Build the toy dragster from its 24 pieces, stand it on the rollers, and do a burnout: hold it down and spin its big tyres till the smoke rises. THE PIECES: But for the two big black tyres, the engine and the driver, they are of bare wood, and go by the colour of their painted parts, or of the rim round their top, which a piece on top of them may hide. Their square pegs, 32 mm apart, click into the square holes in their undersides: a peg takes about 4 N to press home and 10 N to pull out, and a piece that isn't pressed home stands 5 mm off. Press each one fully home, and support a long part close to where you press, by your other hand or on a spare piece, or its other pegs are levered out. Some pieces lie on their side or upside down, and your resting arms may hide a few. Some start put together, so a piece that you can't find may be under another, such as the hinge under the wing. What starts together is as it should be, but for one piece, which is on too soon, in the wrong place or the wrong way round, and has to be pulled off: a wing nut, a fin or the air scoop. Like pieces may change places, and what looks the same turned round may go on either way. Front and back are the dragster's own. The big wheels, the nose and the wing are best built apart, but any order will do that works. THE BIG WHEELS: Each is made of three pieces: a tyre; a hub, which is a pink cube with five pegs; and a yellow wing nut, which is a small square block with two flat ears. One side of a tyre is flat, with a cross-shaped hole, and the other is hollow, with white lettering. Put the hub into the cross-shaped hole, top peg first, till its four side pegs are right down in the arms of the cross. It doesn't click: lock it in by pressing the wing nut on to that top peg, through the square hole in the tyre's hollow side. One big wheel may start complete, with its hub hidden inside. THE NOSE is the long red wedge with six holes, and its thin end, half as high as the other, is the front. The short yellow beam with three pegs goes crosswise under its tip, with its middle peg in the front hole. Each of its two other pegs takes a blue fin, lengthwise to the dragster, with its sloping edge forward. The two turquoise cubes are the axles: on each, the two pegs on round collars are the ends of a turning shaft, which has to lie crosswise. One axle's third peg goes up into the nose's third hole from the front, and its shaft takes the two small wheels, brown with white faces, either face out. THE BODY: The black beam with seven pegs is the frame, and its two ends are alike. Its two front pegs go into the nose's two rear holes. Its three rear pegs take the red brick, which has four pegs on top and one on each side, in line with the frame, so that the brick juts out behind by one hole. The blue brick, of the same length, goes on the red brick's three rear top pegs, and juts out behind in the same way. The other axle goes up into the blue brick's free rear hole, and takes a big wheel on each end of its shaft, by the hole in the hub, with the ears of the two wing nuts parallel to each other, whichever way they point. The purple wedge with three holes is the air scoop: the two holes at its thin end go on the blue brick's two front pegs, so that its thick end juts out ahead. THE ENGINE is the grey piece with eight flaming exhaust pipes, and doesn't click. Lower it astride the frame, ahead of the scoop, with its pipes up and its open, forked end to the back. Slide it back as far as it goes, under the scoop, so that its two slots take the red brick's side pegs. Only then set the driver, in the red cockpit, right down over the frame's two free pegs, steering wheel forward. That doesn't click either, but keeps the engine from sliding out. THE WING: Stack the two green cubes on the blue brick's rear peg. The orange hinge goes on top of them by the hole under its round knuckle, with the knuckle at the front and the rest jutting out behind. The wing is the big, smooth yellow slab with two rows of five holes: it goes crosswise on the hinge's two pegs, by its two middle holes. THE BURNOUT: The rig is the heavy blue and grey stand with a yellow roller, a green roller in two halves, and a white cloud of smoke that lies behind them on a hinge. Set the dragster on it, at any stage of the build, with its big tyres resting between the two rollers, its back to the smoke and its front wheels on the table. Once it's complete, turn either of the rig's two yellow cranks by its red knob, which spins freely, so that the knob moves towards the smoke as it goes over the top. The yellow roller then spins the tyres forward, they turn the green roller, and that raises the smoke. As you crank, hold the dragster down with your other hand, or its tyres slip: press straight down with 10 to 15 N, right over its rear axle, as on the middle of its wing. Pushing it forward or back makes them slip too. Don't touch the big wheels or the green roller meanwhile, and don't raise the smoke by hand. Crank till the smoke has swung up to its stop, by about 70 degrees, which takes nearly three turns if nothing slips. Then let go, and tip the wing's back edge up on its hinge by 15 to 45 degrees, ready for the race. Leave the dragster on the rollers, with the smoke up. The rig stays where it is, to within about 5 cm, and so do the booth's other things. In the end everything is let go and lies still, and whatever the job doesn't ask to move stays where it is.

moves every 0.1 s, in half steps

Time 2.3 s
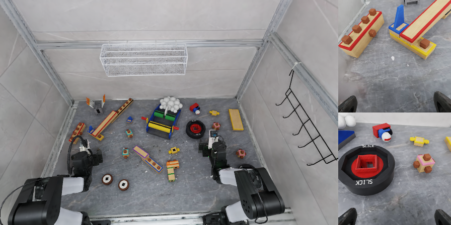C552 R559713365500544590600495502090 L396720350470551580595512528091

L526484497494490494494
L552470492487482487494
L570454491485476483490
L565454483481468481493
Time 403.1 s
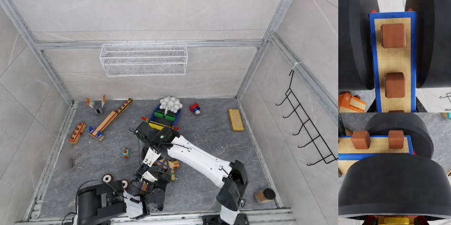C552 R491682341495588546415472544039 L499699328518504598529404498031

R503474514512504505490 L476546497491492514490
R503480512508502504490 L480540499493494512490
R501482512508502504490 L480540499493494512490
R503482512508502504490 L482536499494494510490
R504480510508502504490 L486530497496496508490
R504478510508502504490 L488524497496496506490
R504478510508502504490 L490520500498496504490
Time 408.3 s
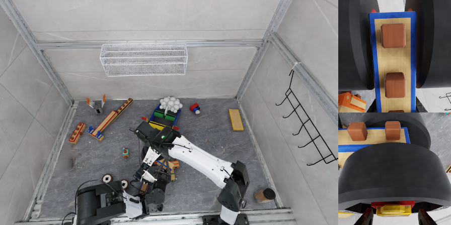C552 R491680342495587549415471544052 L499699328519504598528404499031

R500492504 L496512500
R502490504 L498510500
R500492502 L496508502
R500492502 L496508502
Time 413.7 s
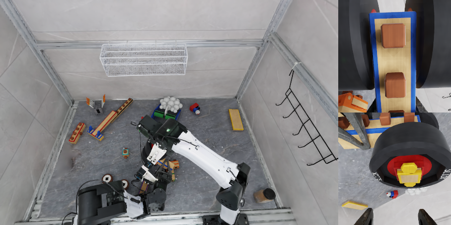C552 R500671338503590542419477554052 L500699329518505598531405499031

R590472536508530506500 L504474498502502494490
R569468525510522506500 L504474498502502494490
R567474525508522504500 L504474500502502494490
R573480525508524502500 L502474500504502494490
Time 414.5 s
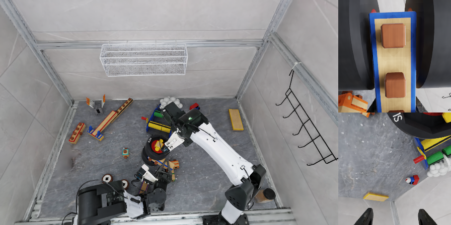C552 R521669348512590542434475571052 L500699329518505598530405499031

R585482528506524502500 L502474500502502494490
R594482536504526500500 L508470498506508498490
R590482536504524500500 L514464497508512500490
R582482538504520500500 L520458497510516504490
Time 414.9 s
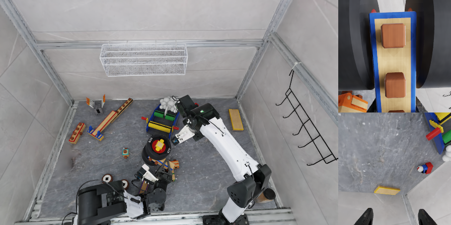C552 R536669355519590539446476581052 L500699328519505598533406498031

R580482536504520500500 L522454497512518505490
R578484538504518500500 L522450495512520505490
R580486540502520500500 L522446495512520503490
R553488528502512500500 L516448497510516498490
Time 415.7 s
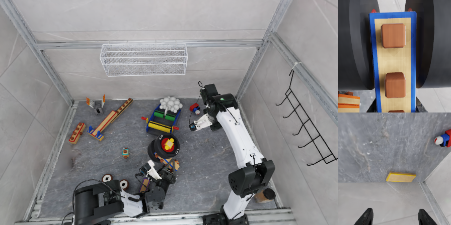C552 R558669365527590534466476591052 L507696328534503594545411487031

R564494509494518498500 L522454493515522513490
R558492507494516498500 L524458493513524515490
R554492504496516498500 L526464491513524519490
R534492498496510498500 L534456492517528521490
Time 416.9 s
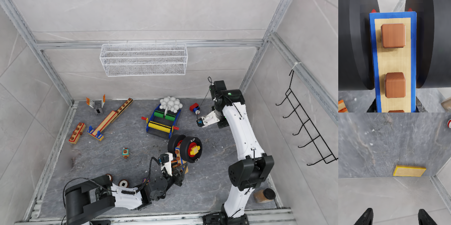C552 R567670368531591528475480595052 L522696325568515572565443450031

R508490496 L555438482529542519490
R508490496 L557444483529542519490
R508490496 L557452485527542519490
R508490496 L555456486527542519490
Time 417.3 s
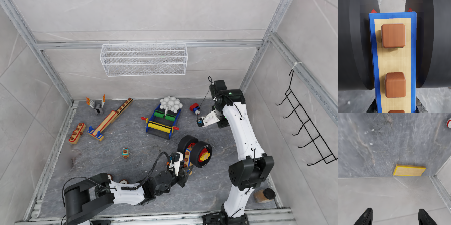C552 R568669367531591528475480595052 L529698323577524559563459435031

R508494496 L555462486527542521490
R504498496 L555472486525542521490
R504498498 L557480485525542523490
L557492485525542523490
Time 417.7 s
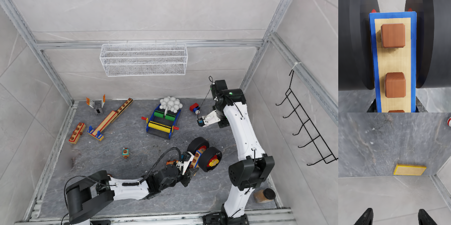C552 R568669367531591528475480595052 L536700322582534546555474421031

L555496484525542525490
L555498486523542523490
L555496488523542523490
R500500492506512506500 L551496488521540521490
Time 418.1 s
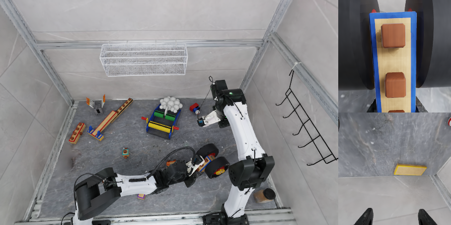C552 R568669367531591527476480595052 L543707320582547534543489410031

R499502486509524514500 L547500488519536519490
R499506484515536521500 L537504488513530517490
R497504484521542525500 L531510489509524514490
R497500480523548527500 L525512489508518510490
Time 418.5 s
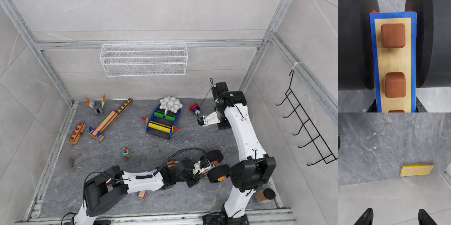C552 R569672365530592525492476597052 L546714319576559526533499406031

R497500478523550527500 L524514493508512504490
R497504476521550527500 L522510497506508498490
R497510474519550529500 L522504501506504492490
R497510472519550529500 L522496501504504490490
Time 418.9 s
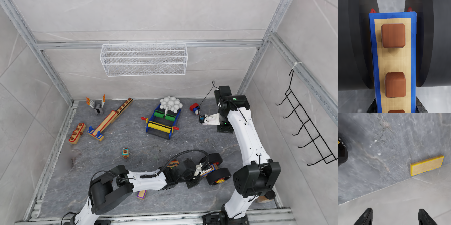C552 R570674361527593525518470594052 L546720319574563524531501405031

R497510472519552529500 L518504501504504490490
R495508472519552529500 L514508499504504492490
R495508474519552529500 L510512496502502494490
R495510474517550529500 L506514496
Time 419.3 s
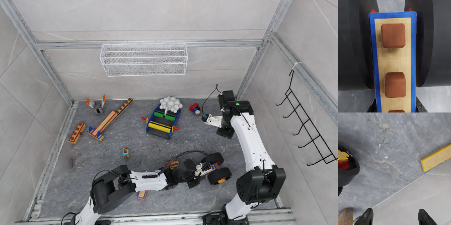C552 R571676356523594523544469584052 L548720320576560525530502405031

R495510474517550529500 L504516494
R495512474517550529500 L502514494
R493512474517550529500 L500514494
R493512474519552529500 L498514492
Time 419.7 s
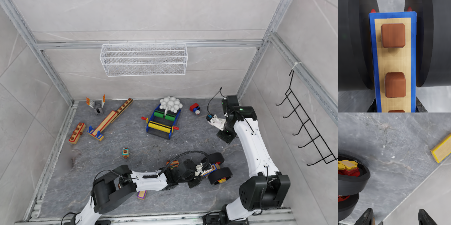C552 R572679351519596522566471569052 L548721320576559525530502405031

R493512476519552529500 L498514492
R493512476519552529500 L498514492
R495512478519550529500 L498514492
R495512478519550529500 L498514492
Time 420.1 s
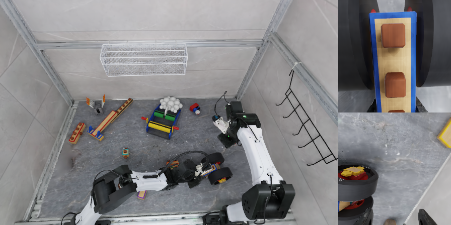C552 R573682346515596523584475549052 L548721320577559526530502405031

R495512480519550531500 L498514492
R493512480519550531500 L498512494
R493514482517550529500 L498512494
R491514482517550529500 L496512494
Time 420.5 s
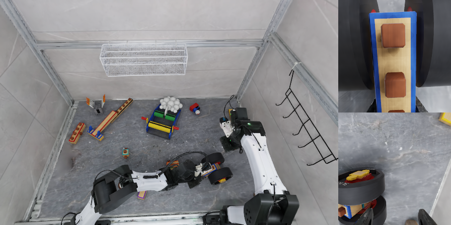C552 R574685342511596524595483525052 L548721320577558526530502405031

R491512484517548529500 L496512494
R492508490515536523500 L496512494
R492506492515532521500 L496512494
R490506496515528519500 L496512494
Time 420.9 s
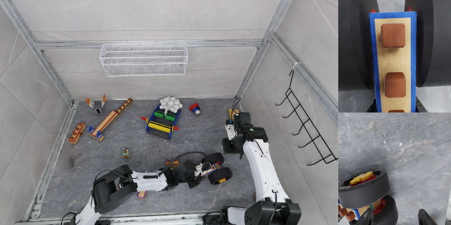C552 R575686338507596526599491506052 L548721320577558526530502405031

R492508494513526519500 L496512494
R492506494513526519500 L496512494
R492506494513526519500 L496512494
R492502496512518511500 L496512494
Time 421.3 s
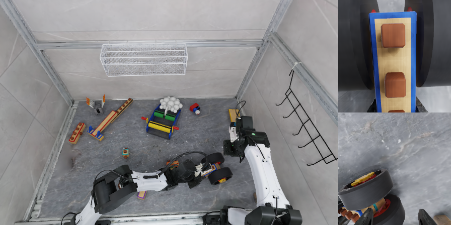C552 R575688336505596528600496494052 L548721320577558526530502405031

R492496498512510505500 L496510494
R492494504510504502500 L496510494
R492498504508502502500 L496510494
R494500504508502502500 L496510494
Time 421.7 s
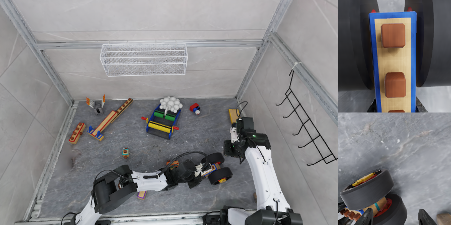C552 R575687336505596529599498489052 L548721320577558526530502405031

R494500504508500502500 L496510494
R494500504508500502500 L496510494
R494500504508500502500 L496510494
R492500504508500502500 L496510494
R492500504508500502500 L496510494
R494500504508500502500 L496510494
R494500504508500502500 L496510494
R494500504508500502500 L496510494
R492500504508500502500 L496510494
R492500506508500502500 L496510494
R494500506508500502500 L492520494498500506490
R494500504508500502500 L488526493496500510490
R494500504508500502500 L486528495496500510490
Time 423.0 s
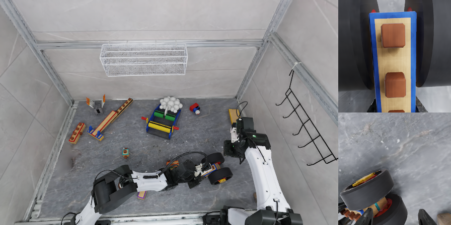C552 R575687336505595529599498489052 L548721320577558526530502405031

R492500504508500502500 L486528493496500510490
R492500504508500502500 L486528493496500510490
R494500506508500502500 L486528493496500510490
R494500506508500502500 L486528493496500510490
R494500506508498502500 L486528495496500510490
R494500506506498502500 L486528495496500510490
R492500504506498502500 L486528495496500510490
R492500506506498502500 L486528493496500510490
R492500506506498502500 L486528493496500510490
R494500504506500502500 L486528495496500510490
R494500504506500502500 L486528495496500510490
R494500504506498502500 L486528493496500510490
R494500504506498502500 L486528493496500510490
R492500504506498502500 L486528493496500510490
R492500504506498502500 L486528493496500510490
R492500506508498502500 L486528493496500510490
R494500504506500502500 L494512498498500504515
R494500504506500502500 L500500500500500500515
R494500504506498502500 L500500500500500500513
R492500504506498502500 L508476508502498494500
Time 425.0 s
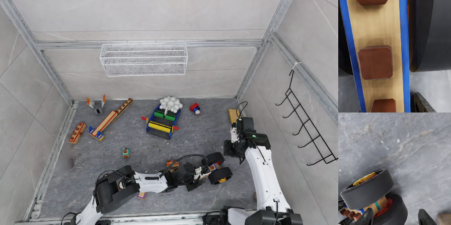C552 R575687336505595529599498489052 L546727317574563524529501404044

R492500504506498502500 L513454519505498488500
R492500506506498502500 L513454519505498488500
R494500504506498502500 L513454519505498488500
R494500504506500502500 L513454519507498488500
R492500504506498502500 L513454519507498488500
R492500504506498502500 L513454517505498488500
R494500506506498502500 L513454517505498488500
R494500504506498502500 L513454519505498488500
R492500504506498502500 L513454517505498488500
R492500506508498502500 L513454517505498488500
R492500504506500502500 L513454517505498488500
R494500504506500502500 L513454519505498488500
R494500504506500502500 L513454519505498488500
R494500504506498502500 L515454515505498488500
R494500504506498502500 L515454513505498488500
R492500504506498502500 L500500500500500500500
R492500506506498502500 L500500500
R492500506508498502500
R494500504506500502500
R494500504506498502500 L486472501502498496500
R492500504506498502500 L458426498504498492500
R492500506506498502500 L444404495505498488500
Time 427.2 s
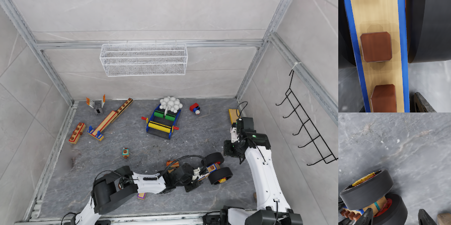C552 R575687336505595529599498489052 L542726316574564523529501404044

R492500504506498502500 L462406500507498488500
R494500504506500502500 L496414510509500484500
R494500504506500502500 L507440514507500486500
R494500506506498502500 L505458514504498490500
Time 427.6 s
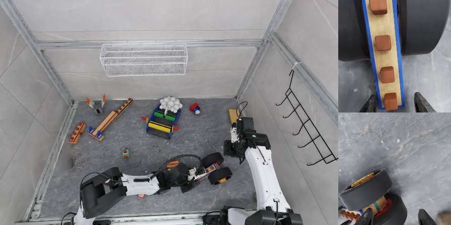C552 R575687336505595529599498489052 L539720314575562523529501404045

R494500504506498502500 L505458514504498490500
R492500504506498502500 L503458514504498490500
R492500504506498502500 L505458514504498490500
R492500504506498502500 L505458514504498490500
R494500504506500502500 L505458514504498490500
R494500506506500502500 L505458514504498490500
R494500504506498502500 L505458514504498490500
R494500504506498502500 L505458514504498490500
R492500504506498502500 L508460510504500490500
R492500504506498502500 L508470506504500492500
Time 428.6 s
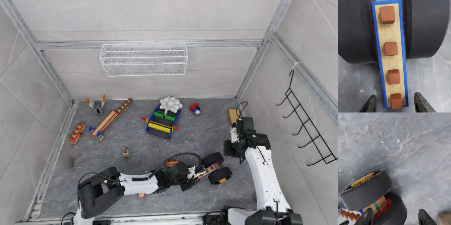C552 R575687336505595529599498489052 L539717316576561524530501405045

R492500506506498502500 L508480502504500494500
R494500506506500502500 L506482502504500494500
R494500504508498502500 L508482502504500494500
R494500504506498502500 L508482502504500494500
R492500506506498502500 L506482502504500494500
R492500506506498502500 L508482502504500494500
R492500506506498502500 L506482502504500494500
R494500504506500502500 L508482502504500494500
R492500504506498502500 L508482502504500494500
R494500504506498502500 L508482502504500494500
R494500504506498502500 L508482502504500494500
R494500504506498502500 L478478509500498498500
R492500504506498502500 L447474514498494502500
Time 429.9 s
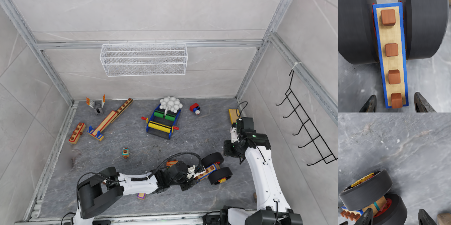C552 R575687336505595529599498489052 L538716316576560525530501405045

R492500506506498502500 L427474517496492506500
R492500504506500502500 L415482518494490508500
R494500504506500502500 L411496512492492510500
R494500504506500502500 L406506508491492514500
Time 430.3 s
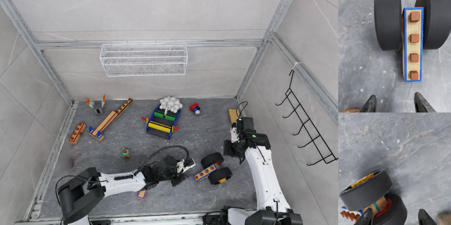C552 R575687336505595530599498489052 L525709320574560529537500407045

R494500504506498502500 L434514501491496512500
R494500504506498502500 L436508501492496510500
R494500504506498502500 L430508501492496510500
R494500504506500502500 L410508504489492514500
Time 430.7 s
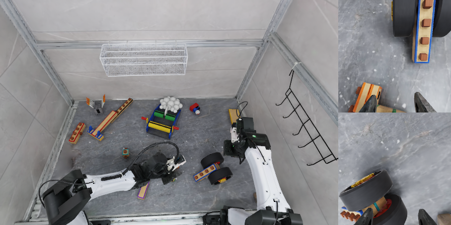C552 R575687336505595530599498489052 L514707322571563531541499409045

R494500504506500502500 L434508501492496510500
R494500502 L436508499492496510500
R494500504 L428514497489496512500
R494500502 L410516500487492513500
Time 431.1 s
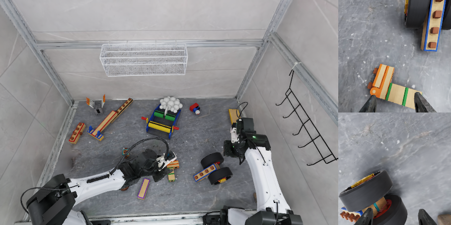C552 R575687336506595530599498489052 L503705325569565534545499411045

R494500504 L404508504487490513505
R494500504 L406508502485492513505
R494500504 L406512498483492515500
R494500502 L406516500483492515500
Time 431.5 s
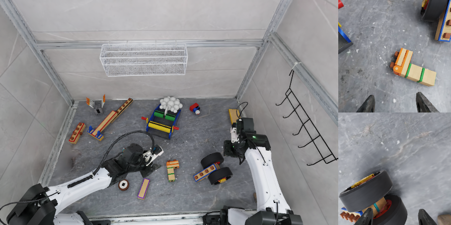C552 R575687336506595531599498489052 L489700329564567538552498415049

R494500502 L408514500483492515500
R496498502 L412514502483492513500
R496498502 L414514506481492513500
R496498502 L415514510481492513500
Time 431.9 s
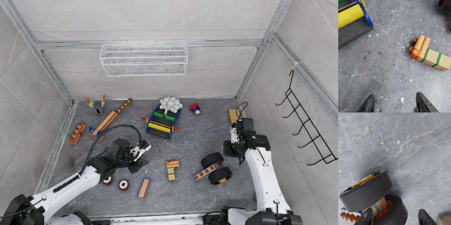C552 R575687336506595531599498489052 L474699333558571541560497420049

R496498502 L419508514481492511500
R496498502 L425506521483492511505
R496498502 L427508525481494511505
R496500502 L427516525479494511500
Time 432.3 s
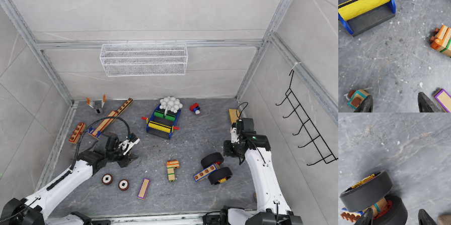C552 R575687336505595532599498489052 L460698339551575543567497426053

R496500502 L429524527477492511500
L431530527475492511500
L433526527478492509500
L434522535480492509500
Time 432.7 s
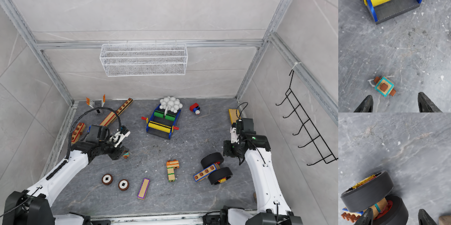C552 R575687336505595532599498489052 L447698347543579543573497432053

L436524537480492509500
L438528541480492509500
L457530524482496507500
L457532524482494509500
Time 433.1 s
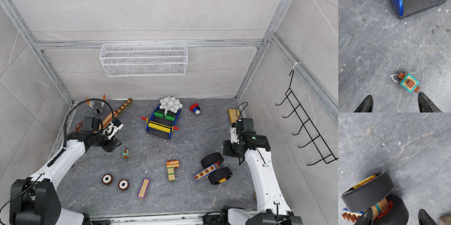C552 R574687336505595532599499489052 L438699355538582542577497436053

L451532528481492511500
L436534545481488513500
L444534534481490511500
L447538532481490511500
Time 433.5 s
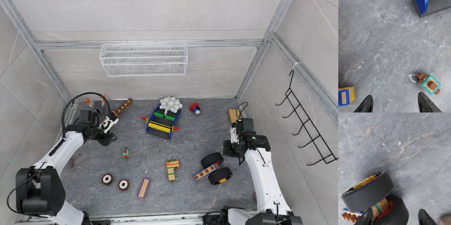C552 R574687336505595532599499489052 L430700363532585542580499441053

L446538534480490509500
L436538547479488511500
L451538530482492509500
L453540526480492507500
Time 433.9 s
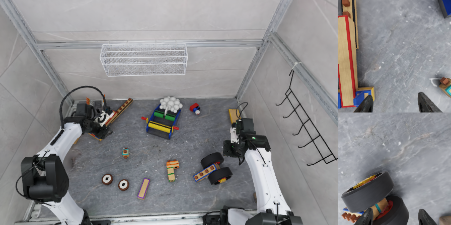C552 R574687336505595532599499489052 L422701372527587542584501445053

L453542528480492507500
L440542543480490507500
L434546547480488507500
L436550543478490505500
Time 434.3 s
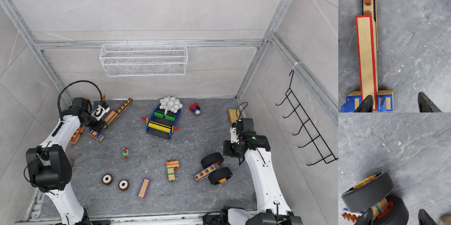C552 R574687336505595532599499489052 L413703382522588542586502449053

L446548534478492505500
L461548530480494501500
L471548523482496499500
L479546517484498497500
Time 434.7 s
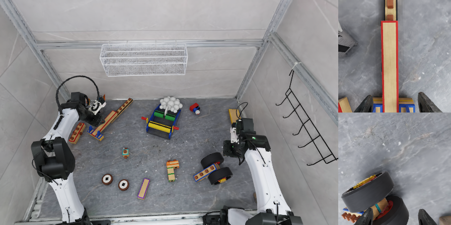C552 R574687336505595532599499489052 L406704391520589542588503452053

L485548511484498497500
L490548508484498495500
L492548508484500495500
L496552500484500495500
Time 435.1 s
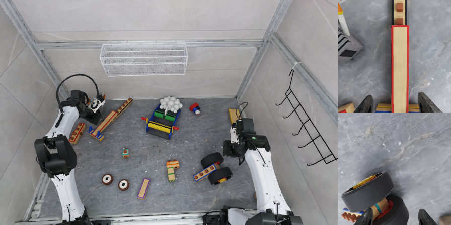C552 R574687336505595532599499489052 L404706395519589542588503453053

L500554494484500495500
L506556490484500495500
L506552490486500495500
L508554492486500495500
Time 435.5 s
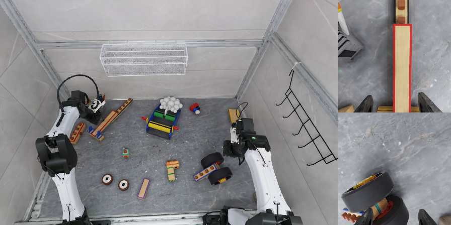C552 R574687336505595532599499489052 L403708396519589541588503453053

L508556494486500495500
L508556494486500495500
L508554492486500495500
L508548492488500495500
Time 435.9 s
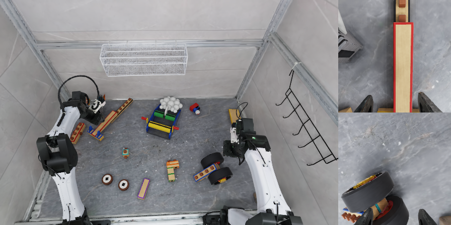C552 R574687336505595532599499489052 L403709396519589540588502453053

L506542492488500495500
L506542490488500495500
L509544488486500495500
L509544488486500495500
L509544488486500495500
L507544488486500495500
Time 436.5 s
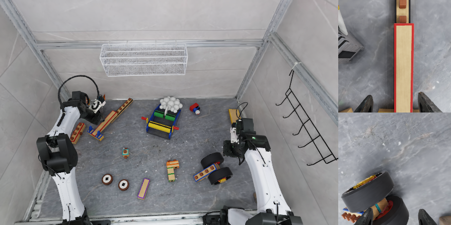C552 R574687336505595532599499489052 L403710396519589541588502453053

L509544488486500495500
L507538488488500495500
L506528490490500498500
L506524490492500498500
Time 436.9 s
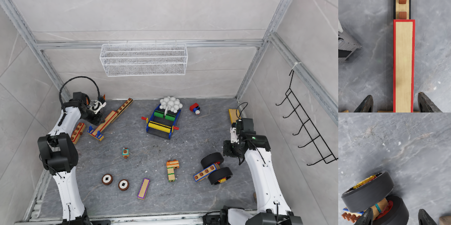C552 R574687336505595532599499489052 L403712396519590539588501453053

L506524490492500498500
L504524490492500498500
L504524490492500498500
L504524490492498498500
L504524490492500498500
L504524490492500498500
L502524490492500498500
L504524490492500498500
L504524490492500498500
L510528490492500498500
L514530493492500498500
L516532493492500498500
L520532495492502498500
L520536495492502498500
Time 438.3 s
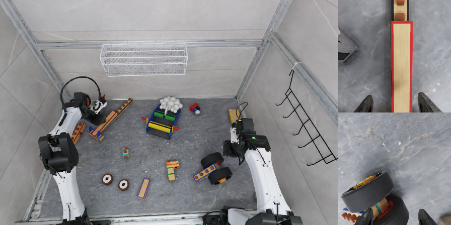C552 R574687336505595532599499489052 L405712396520590540588502452053

L518536495492500498500
L516538493490500498500
L512538491490500498500
L508536490490498498500
